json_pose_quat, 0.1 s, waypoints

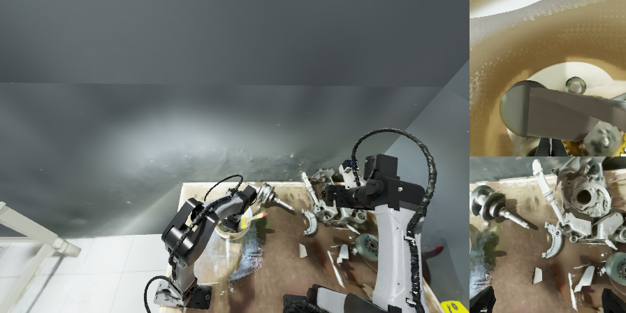R 275 -273 314, 48 1 -88, 1 -100 -1, 93. L 275 91 34, 10 16 -98, 96 -27 5, 4. Camera -79 66 854, 68 4 -73, 9 -100 3
{"right": {"position": [0.275, -0.273, 0.314], "rotation": [0.004, -0.969, -0.005, -0.245], "gripper": 0.093}, "left": {"position": [0.275, 0.091, 0.034], "rotation": [0.035, -0.793, -0.602, -0.088], "gripper": 0.004}}

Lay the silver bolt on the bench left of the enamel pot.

{"left": {"position": [0.275, 0.091, 0.054], "rotation": [0.033, -0.790, -0.606, -0.088], "gripper": 0.000}}
